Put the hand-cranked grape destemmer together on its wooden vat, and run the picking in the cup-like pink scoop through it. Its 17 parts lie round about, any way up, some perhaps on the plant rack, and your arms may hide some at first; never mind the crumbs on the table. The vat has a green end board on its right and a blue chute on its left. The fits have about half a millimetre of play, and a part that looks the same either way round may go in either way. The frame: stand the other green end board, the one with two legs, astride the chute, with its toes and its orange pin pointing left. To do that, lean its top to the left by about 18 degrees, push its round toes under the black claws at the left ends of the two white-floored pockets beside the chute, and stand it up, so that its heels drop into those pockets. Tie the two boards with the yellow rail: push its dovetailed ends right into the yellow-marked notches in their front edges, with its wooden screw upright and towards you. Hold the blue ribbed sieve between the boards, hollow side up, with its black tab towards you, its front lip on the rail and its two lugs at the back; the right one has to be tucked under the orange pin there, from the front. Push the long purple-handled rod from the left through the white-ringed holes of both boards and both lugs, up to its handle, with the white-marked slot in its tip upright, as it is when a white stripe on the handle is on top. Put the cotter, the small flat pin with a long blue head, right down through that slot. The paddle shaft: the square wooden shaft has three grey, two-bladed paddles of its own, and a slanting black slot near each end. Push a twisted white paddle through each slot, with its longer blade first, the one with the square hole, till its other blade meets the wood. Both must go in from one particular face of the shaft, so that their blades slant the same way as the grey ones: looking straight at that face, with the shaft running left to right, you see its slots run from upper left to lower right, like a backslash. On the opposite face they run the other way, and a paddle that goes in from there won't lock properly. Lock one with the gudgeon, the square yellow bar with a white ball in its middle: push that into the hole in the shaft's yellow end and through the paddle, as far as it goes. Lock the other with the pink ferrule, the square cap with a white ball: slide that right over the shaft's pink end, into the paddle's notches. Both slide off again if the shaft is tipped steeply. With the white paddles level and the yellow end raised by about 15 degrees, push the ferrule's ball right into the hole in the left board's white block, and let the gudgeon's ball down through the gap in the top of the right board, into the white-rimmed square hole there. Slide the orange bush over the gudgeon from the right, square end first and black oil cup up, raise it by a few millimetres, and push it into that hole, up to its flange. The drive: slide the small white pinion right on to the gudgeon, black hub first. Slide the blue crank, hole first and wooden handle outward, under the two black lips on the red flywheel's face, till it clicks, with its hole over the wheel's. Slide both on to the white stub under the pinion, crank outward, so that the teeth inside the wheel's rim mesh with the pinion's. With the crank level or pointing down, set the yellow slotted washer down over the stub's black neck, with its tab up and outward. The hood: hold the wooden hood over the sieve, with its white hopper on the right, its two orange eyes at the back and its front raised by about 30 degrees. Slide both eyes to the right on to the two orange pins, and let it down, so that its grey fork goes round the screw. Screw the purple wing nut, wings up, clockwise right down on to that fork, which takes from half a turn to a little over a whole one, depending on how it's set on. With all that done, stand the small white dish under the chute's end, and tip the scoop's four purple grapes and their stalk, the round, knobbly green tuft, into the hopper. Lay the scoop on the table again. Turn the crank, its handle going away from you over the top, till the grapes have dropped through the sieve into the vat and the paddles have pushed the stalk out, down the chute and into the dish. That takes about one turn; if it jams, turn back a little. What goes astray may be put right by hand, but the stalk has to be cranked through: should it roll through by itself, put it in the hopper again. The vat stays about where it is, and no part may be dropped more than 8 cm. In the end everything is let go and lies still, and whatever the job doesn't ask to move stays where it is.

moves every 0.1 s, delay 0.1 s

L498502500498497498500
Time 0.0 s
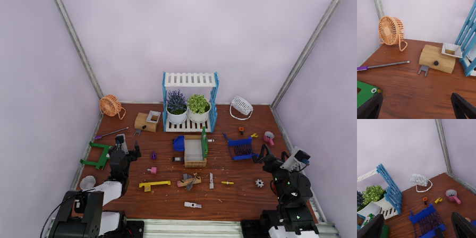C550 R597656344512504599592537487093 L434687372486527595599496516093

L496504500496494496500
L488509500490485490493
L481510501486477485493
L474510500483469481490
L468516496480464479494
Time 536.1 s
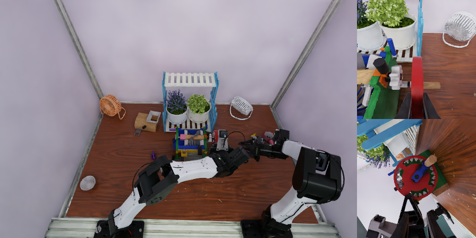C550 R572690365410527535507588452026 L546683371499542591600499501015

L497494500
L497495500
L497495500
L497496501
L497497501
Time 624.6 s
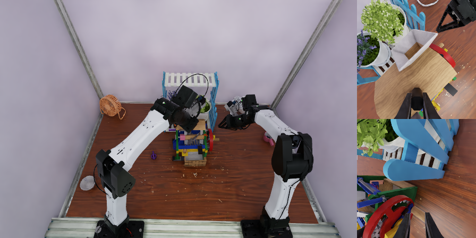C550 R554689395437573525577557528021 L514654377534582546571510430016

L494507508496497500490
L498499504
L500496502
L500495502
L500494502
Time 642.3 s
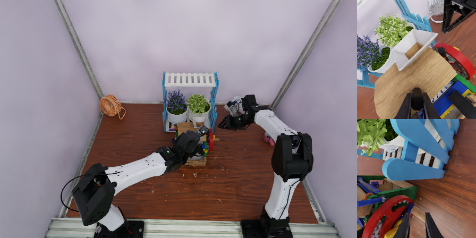C550 R554689395437573525577557527021 L516669369529549582574543448016

L500500500500500500490
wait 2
L500500499
L501501499501500500490
L501502499502500500490
L501503498503499500490
L501504498504499500490
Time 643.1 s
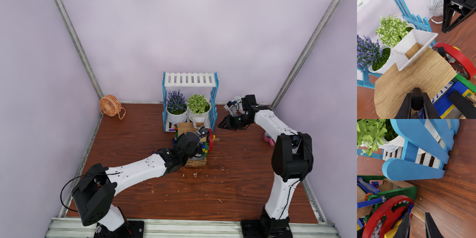C550 R554689395437573525577557527021 L516670369530547583573544449016

L501504498505499500490
L501504498505499500490
L501504498505499500490
L501504498504499500490
L501504498505499500490
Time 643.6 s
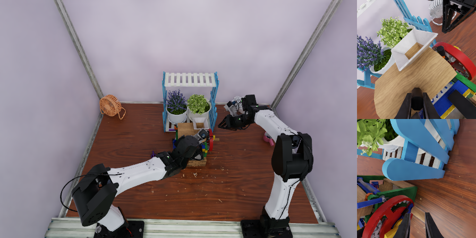C550 R554689395437573525577557527021 L516671369529543585574547451016

L501504498505499500490
L501504498505499500490
L501504498505499500490
L501504498505499500490
L501504498505499500490
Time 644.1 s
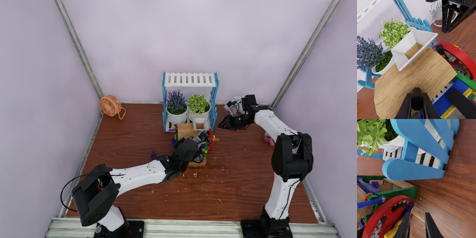C550 R554689395437573525577557527021 L516672368530538587573550453016

L502504498505499499490
L502504499504499499490
L502503499504499499490
L502502500503499499490
L502502500
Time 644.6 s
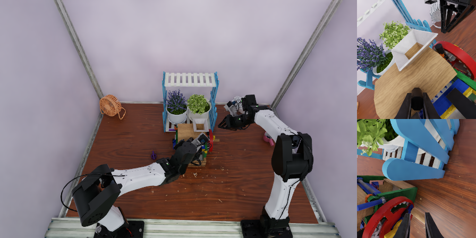C550 R554689395437573525577557527021 L516673367530535589573551455016

L503502500
L502502501
L502501501
L502501501
L502501501
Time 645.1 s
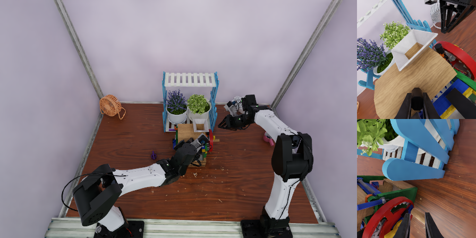C550 R554689395437573525577557527021 L516673367530534589573552456016

hold
hold
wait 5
L500501501501500500490
hold
L500500500
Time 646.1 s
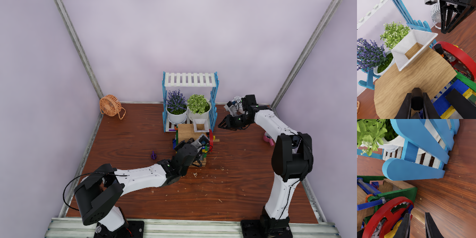C550 R554689395437573525577557527021 L517674367530533590573553457016

hold
L499500499
L499499499
hold
hold
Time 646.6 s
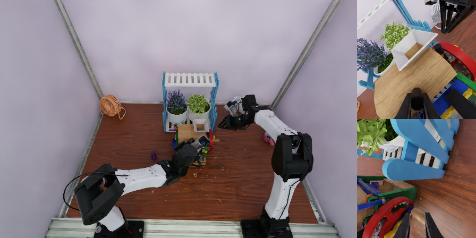C550 R554689395437573525577557527021 L517674367530532590573553457016

hold
L499500499
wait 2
L499500498
L499501498501500500490
L499501498
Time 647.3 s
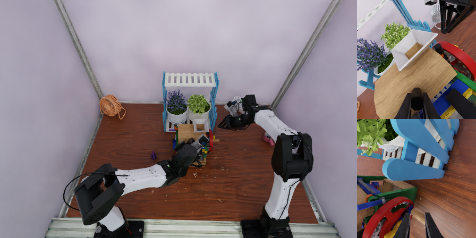C550 R554689395437573525577557527021 L517674367530532590573553457016

L499501498502500501490
L500501498
L500502498
L500502498502499501490
L500502499
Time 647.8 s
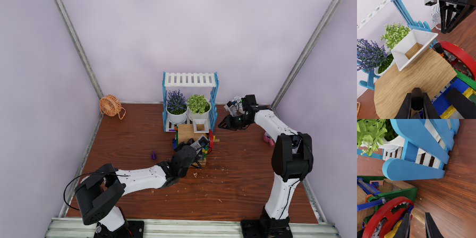C550 R554689395437573525577557527021 L517674366530531590573553457016

L500502499
L500502499502500501490
L500502499
L500502498
L500502499502500501490
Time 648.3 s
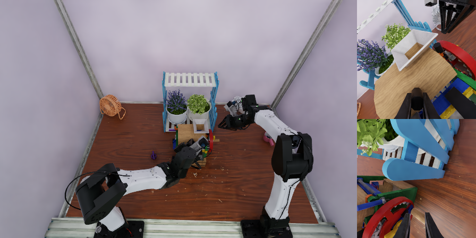C550 R554689395437573525577557527021 L517675366530529591573554459016

L500502499
L500502499502500501490
L500502499
L500502499502500501490
L500502499
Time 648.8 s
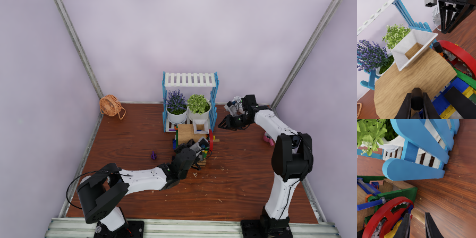C550 R554689395437573525577557527021 L517675366530527592573555460016

L500502499502500501490
L500502499
L500502499502500501490
hold
hold
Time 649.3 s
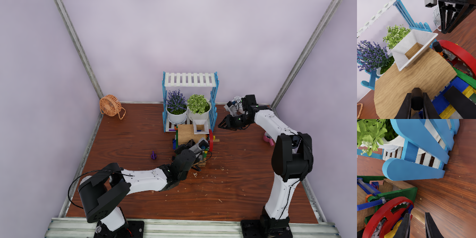C550 R554689395437573525577557527021 L517676366530525592573556461016

hold
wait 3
L500501499501500501514
L500501499501500501511
L500501499501500501509
L496502503
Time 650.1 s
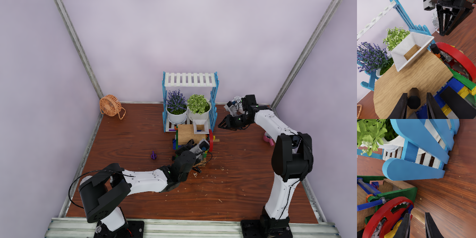C550 R554689395437573525577557527021 L518675365531524592573556461026

L495504504499499503500
L496504503499499503500
L497504502
L497504502
L497504502
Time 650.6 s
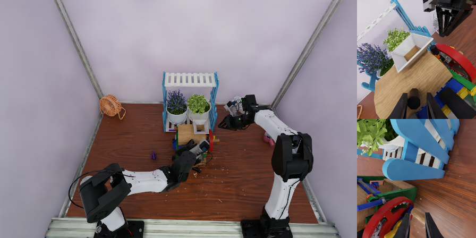C550 R554689395437573525577557527021 L518675365531523592573557462026

L498503501
L500502500
hold
hold
hold
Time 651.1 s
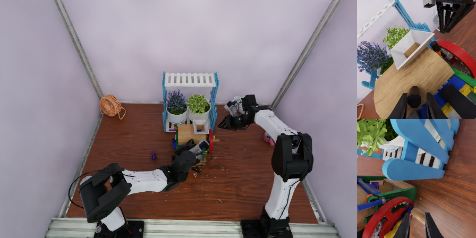C550 R554689395437573525577557527021 L517676365530525592572558461026

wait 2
R508502499502501498500 L499497495
R516503497504503497500 L498496490
R536509493509507493500 L491492478
R553512491514510490500 L486488466499499499500
R570514492519513487500 L474482473490492495500
R575514495523513484500 L465479488481484492500
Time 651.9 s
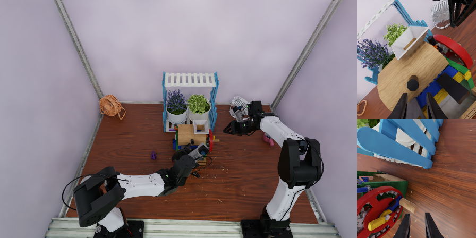C550 R564693389443575532582552525021 L515675359529526592571558461026

R576514497525513483505 L456482503472477491500
R576514498526512482505 L452485508466473491500
R577512499527512481500 L447495505462473492500
R578511499527512480500 L446505498458474493500
R578508499527512480500 L447523494456475493500
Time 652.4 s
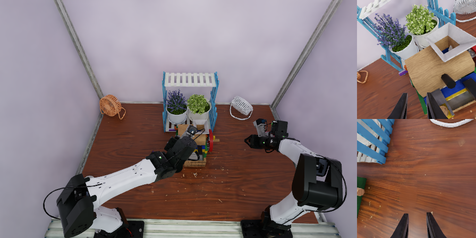C550 R594701381465573559593531518025 L501662364510549586588536470026

R578506498527512479500 L451538491454476493500
R575504498526511480505 L453558488454477493500
R572502498526510480505 L456566487455476491500
R556499502522507483500 L460571488457476489500
R539499503517503487500 L464570490459476488500
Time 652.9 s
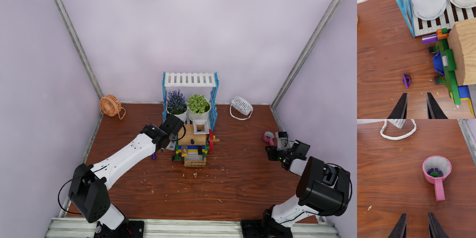C550 R623707374492560580600508503030 L480678368490585551598517490026

R519494507512500491500 L469565493463477487500
R508493507509498494500 L473559494466477487500
R503497504505498497500 L483542494474482488500
R501502501 L491528494480487490500
R500505500 L500510492488493492500
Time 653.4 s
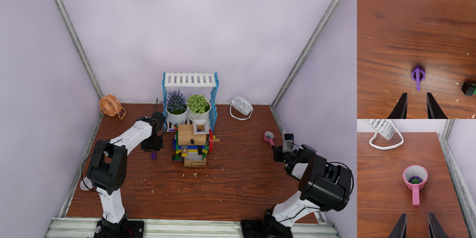C550 R630705376499550586600498502030 L464705369491599508598508516026

R501506500 L504500493493496494500
R500506499 L505497491496498496500
R500504499 L503496492496498498500
L502497493497498498500
L502496493497498499500
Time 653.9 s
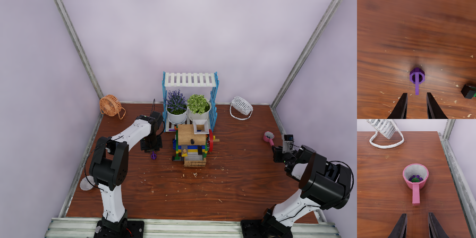C550 R630706376498550587600498503030 L464707368495600503598504519026

L501497494497499499500
L501497496
L501498498
hold
hold
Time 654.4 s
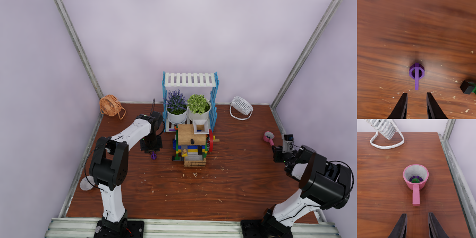C550 R630706376498550587600498503030 L465706367496600500598504520026

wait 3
L499505502
L499510504500499499500
L499515504
L498519504
L497521503
L497520500498500499500
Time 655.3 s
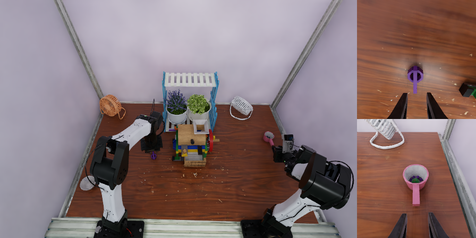C550 R630706376498550587600498503030 L465708368497600500598503521026

L497519498
L497518498
L497519497
L497518497
L497517497
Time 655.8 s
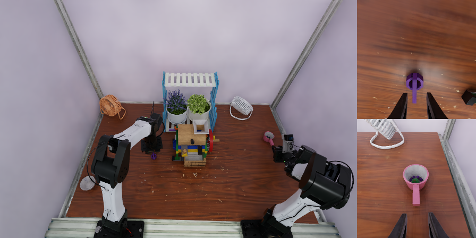C550 R630706376498550587600498503030 L465711369498600500598501521026

L497514497
L497512497
L496511496
L496510496
L496510495
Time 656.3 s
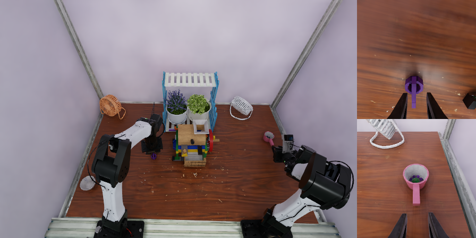C550 R630707376498550587600499503030 L465713369499600501598501521026

L496510495
L497509496
L498506498
hold
hold
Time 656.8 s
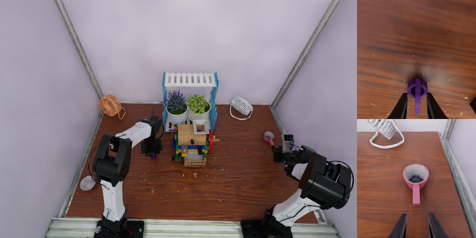C550 R630707376498550587600499503030 L464715368498600498598502521026

hold
hold
hold
L500499499500499500474
L500499500500499500474
L500499500500499500491
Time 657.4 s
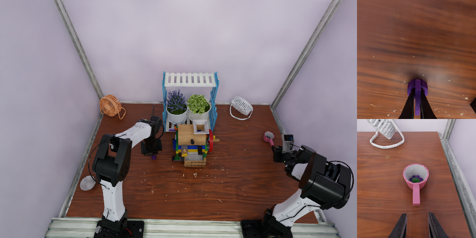C550 R630707376498550587600499503030 L464715368498600499598502521009

hold
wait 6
L500493501
L500487500
L500469500
L500451501
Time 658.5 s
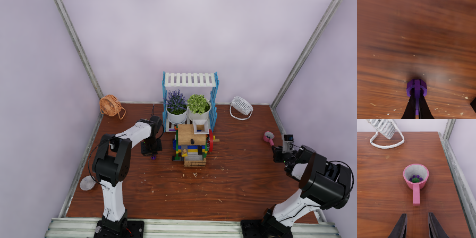C550 R630707376498550587600499503030 L464715367498600498598502521005

L501429501
L500415498
L504413490501498500496
L508418483499495500496
L521437474497487499496
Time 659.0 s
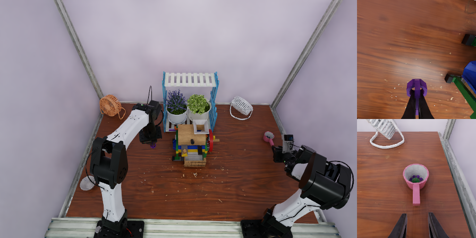C550 R630707376498550587600499503030 L466690372500600503597500523005

L532451470497480498496
L548470467497470497496
L557480469498461496496
L563486472500455495496
L566490476501451494496
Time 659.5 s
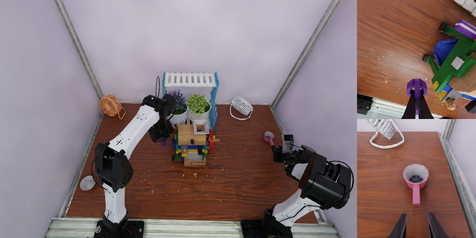C550 R630707376498550587600499503030 L483675363502600503588497548005

L559499482501452494496
L552506486501454495496
L530506494501466497496
L515501501502478499496
L503497506503488500496
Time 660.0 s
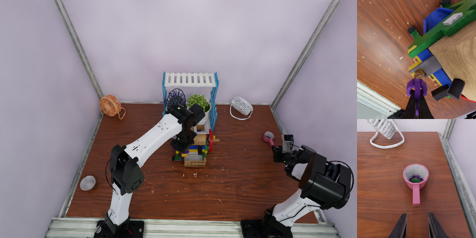C550 R630707376498550587600499503030 L504676354505600504557493582005

L499495506503493500496
L499497505503497501496
L499497504502498501496
L499497503
L499498502
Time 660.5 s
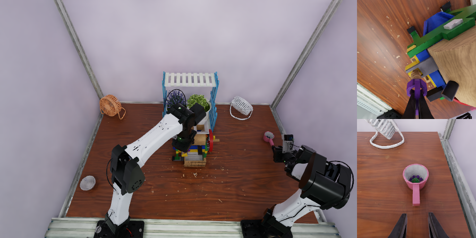C550 R630706376498550587600499503030 L504676355505600507550492586005

hold
L498502499
L499501499
hold
hold
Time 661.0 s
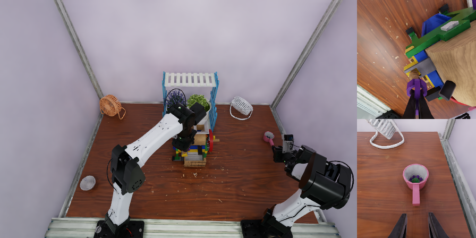C550 R630706376498550587600499503030 L504675356505600508549491587005

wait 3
L500501500
hold
L499504501500500501496
L499506501
L499507501499499501496
L499510501498499502496
L499511501498499503496
L499512500497499503496
